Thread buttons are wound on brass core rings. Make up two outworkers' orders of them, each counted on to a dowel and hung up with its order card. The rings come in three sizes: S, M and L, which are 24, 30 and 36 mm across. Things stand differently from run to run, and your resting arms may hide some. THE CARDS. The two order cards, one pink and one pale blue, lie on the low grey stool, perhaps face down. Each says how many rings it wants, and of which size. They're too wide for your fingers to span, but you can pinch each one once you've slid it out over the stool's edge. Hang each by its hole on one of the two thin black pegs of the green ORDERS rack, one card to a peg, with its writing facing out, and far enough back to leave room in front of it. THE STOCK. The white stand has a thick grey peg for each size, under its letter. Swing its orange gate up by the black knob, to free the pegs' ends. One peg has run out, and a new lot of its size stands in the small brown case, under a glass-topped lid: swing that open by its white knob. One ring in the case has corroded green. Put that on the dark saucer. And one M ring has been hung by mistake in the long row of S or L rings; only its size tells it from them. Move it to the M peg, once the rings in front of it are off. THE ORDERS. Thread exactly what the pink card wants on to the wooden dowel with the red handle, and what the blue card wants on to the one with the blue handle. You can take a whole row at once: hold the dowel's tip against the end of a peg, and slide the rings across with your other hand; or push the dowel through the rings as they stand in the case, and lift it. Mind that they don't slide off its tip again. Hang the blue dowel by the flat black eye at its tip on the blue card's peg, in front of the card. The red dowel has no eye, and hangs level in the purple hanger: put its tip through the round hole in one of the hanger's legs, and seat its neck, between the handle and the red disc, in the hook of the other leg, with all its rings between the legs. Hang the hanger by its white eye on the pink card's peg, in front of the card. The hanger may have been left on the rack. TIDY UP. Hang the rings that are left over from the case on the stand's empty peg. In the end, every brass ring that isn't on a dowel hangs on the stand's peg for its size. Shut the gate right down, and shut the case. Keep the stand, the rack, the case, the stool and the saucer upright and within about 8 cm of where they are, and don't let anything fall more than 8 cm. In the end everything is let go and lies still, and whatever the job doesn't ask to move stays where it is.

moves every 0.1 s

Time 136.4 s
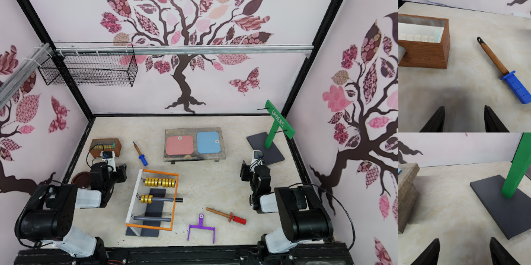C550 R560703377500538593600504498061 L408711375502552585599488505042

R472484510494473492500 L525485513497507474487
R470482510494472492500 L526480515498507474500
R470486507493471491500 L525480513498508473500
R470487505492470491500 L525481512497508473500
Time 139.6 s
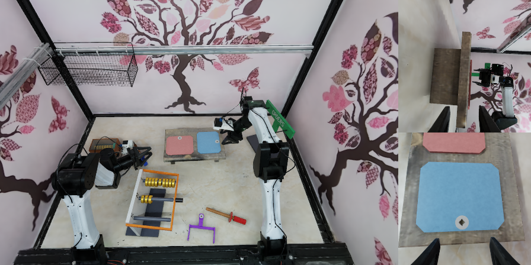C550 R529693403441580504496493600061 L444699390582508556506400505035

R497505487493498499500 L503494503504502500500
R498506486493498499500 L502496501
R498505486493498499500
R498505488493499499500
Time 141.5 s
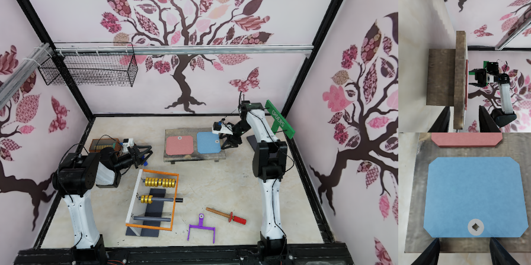C550 R528698399441581496494501600061 L444698390583506555506400502035

hold
hold
hold
hold
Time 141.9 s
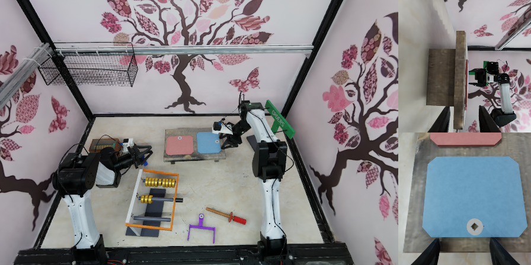C550 R528698399441581497494500600061 L444698390583506555506400502035

hold
R500501502
R500502504502500500500
R499503503
R499505503
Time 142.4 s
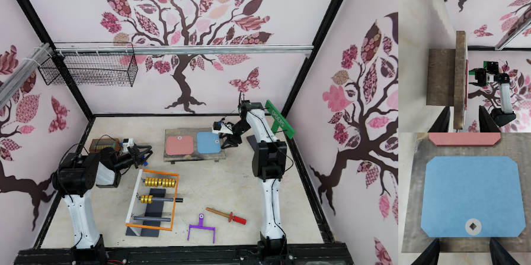C550 R528698400441581497494500600061 L444698390583506555506400502035

R496505502
R493505502
R487505502502501502500
R481504502502501503500
R475504501501501505500
R470504501501500506500
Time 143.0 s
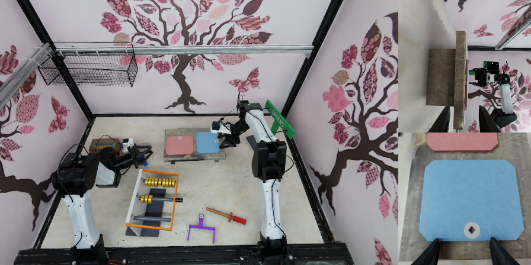C550 R525698400439579498496499600061 L444698390583506555506400502035

R468504500501499506500
R469504499501500506500
R469504498500500506500
R470504498500500506500
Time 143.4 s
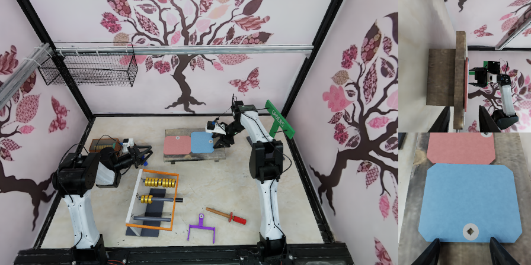C550 R518697400435576499496498600061 L444698390583506555506400502035

R470504498500500506500
R470504497499500506500
R475505495499499504500
R480507493498499502500
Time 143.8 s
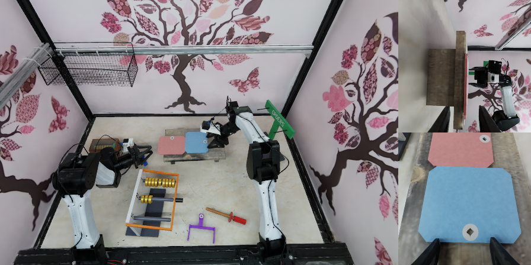C550 R511697400432573499495497600061 L444698390583506555506400502035

R488505492498499501500
R496503491496499500500
R501499490496499500500
R503495491
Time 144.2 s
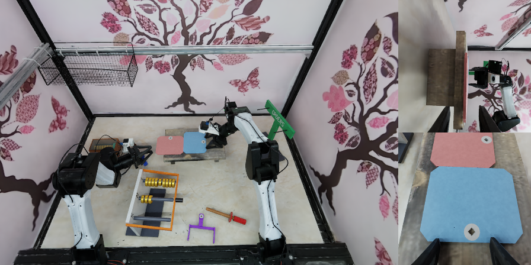C550 R510697399431573497494499600061 L444698390583506555506400502035

R504489490
R505483491
R505480495502501501500
R504478499504501501500
